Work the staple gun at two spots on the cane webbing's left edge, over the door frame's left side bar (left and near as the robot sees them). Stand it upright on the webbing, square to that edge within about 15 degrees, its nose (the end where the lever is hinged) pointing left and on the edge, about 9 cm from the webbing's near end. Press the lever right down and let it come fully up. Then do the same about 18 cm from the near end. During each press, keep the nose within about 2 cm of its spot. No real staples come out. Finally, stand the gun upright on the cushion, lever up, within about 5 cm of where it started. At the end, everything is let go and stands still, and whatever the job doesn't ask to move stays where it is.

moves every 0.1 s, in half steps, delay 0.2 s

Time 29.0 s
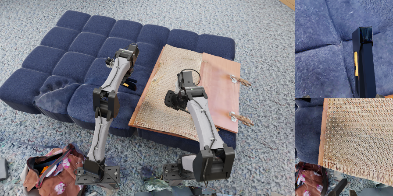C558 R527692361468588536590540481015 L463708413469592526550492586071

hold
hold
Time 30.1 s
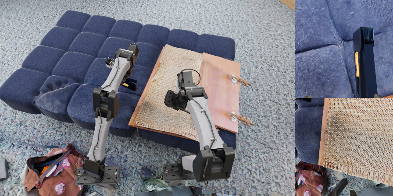C558 R527692361468588536590540482015 L463708413469592526550493586066

L473568573510502497500
L464578580510502497500
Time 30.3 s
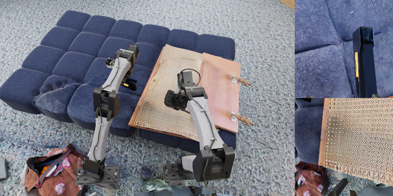C558 R527692361468588536590540482015 L463710414469592526550492586063

L468574575508504495500
L476560566509504493500
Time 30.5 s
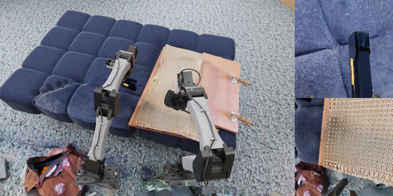C558 R527692361468588536590540482015 L462716418469591527550492586063

L500500500500500500500
L500500500
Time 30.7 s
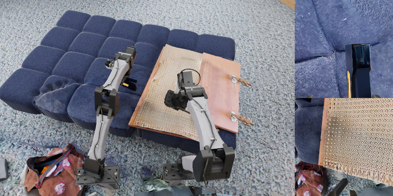C558 R527692361468588536590540482015 L460720421469591527549491587063

L500486487
L498478495
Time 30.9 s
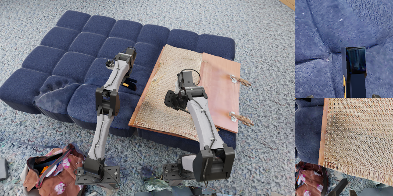C558 R527692361468588536590540482015 L460723422469591527549491587063

L500476496
L500476496
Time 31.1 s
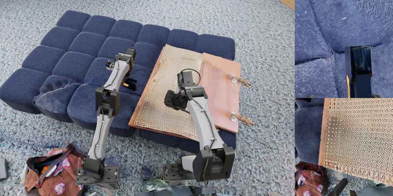C558 R527692361468588536590540482015 L460723422469591526549492587063

L497478501505500498517
L495480509506500496517
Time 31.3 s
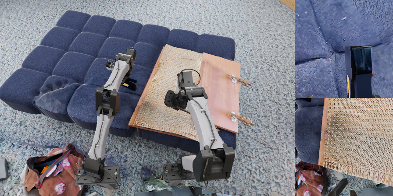C558 R527692361468588536590540482015 L460723422468591526549492587063

L489486519509500493510
L484488532512500490500
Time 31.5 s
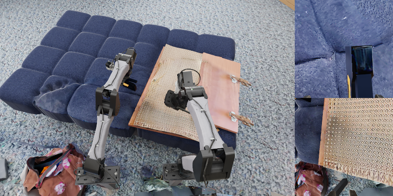C558 R527692361468588536590540482015 L459723421468591525549493587074

L481500540512500490500
L476514542510502489500
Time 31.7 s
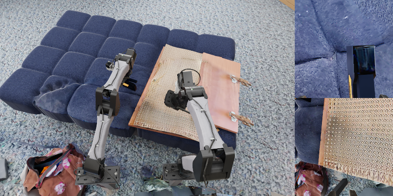C558 R527692361468588536590540482015 L459724421468591525549493587079

L476522542508502490500
L482536538505504491500
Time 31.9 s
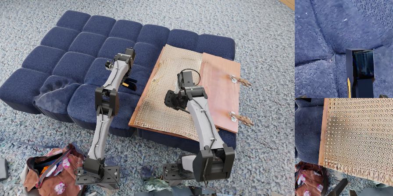C558 R527692361468588536590540482015 L458723423469591526548491587079

L491538531503504492500
L496532522500506494500
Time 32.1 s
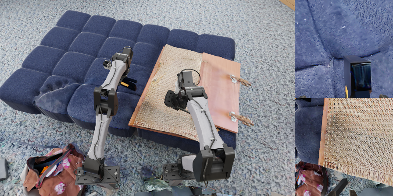C558 R527692361468588536590540482015 L456723425469591528548489587079

L499524519502506494500
L499518519503504492500
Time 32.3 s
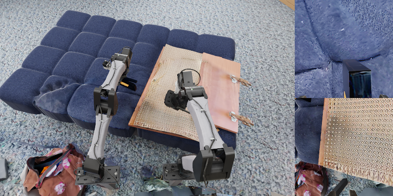C558 R527692361468588536590540482015 L455725425470591528548490587079

L498516516503504492500
L498516516502504494500
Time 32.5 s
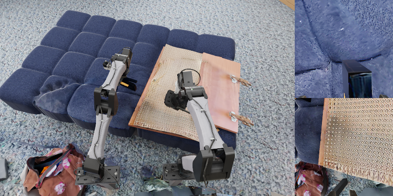C558 R527692361468588536590540482015 L455726426470591528548490587079

L497516514502502494500
L497514509
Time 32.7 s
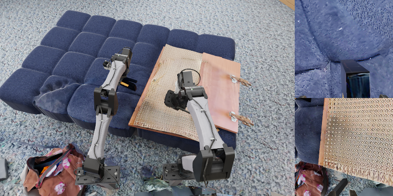C558 R527692361468588536590540482015 L455726426471591528548489587079

L500510506
L501504503
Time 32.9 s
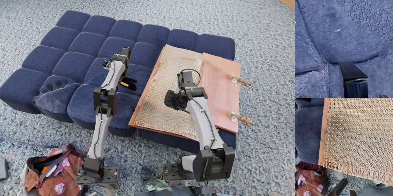C558 R527692361468588536590540482015 L455727427472592529549488586079

hold
hold
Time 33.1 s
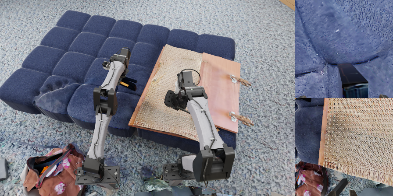C558 R527692361468588536590540482015 L455728428473592529549487586079

hold
hold
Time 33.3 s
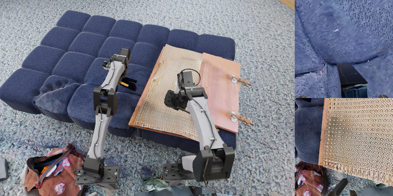C558 R527692361468588536590540482015 L455728428473592529549487586079

L503502499499500502460
L502504501499500502460
L502508501500500500460
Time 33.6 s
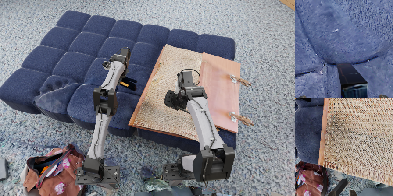C558 R527692361468588536590540482015 L455728428473592529549487586070

L502510501500500500460
L501508496497500501468
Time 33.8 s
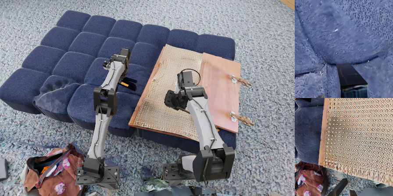C558 R527692361468588536590540482015 L455729428473592529549487586037

L499510491495500502478
L499510491497500503478
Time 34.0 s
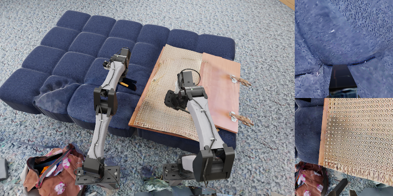C558 R527692361468588536590540482015 L455729429474592530549485586023

L500510494497500503478
L501508492
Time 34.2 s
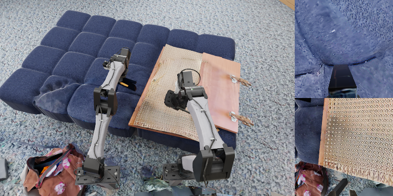C558 R527692361468588536590540482015 L455729429474592530549486586023

L499504491
L498486482498496506490
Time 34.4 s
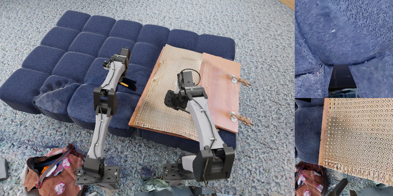C558 R527692361468588536590540482015 L455729429474592530549486586023

L496468475498492510490
L493444457495490513490
L488420440493490514490
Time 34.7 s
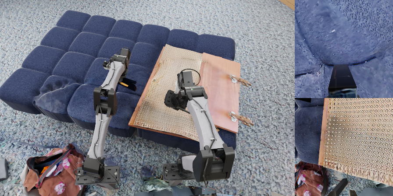C558 R527692361468588536590540481015 L455729429474592530549486586023

L488408429488492515490
L486398418484494513490
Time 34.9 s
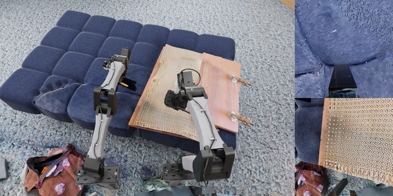C558 R527692361468588536590540481015 L455729429473591530547485587022

L489398432489496513490
L492396448497496509490
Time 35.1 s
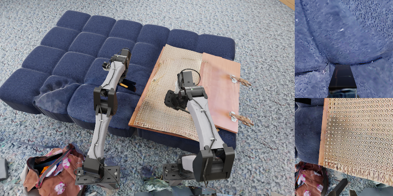C558 R527692361468588536590540481015 L454729425471592526546490588022

L494396466504498508490
L494394476511496506490
